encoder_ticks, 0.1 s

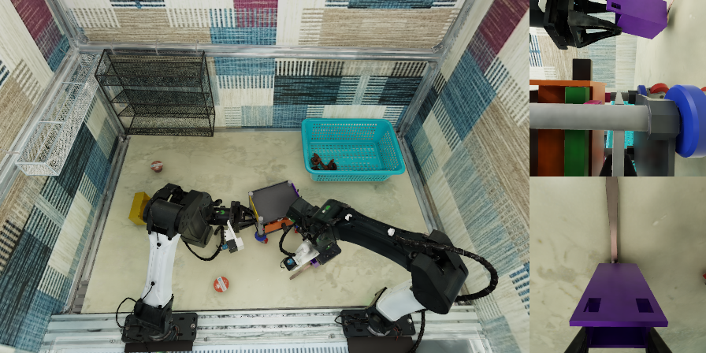R joints 46 84 58 -65 8 -74, 182 -149 90, 9 -11 -99, 87 50 2, 42. L joints -19 130 42 89 75 90, 300 28 78, -8 -100 0, -1 0 -100, 6. Camera -168 33 982, 57 -3 -82, -2 -100 1
2576,3004,2712,1312,2144,1212,42,1828,3531,2522,3058,2906,3072,6

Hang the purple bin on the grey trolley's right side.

2579,3000,2745,1272,2147,1216,31,1828,3531,2522,3058,2906,3072,0
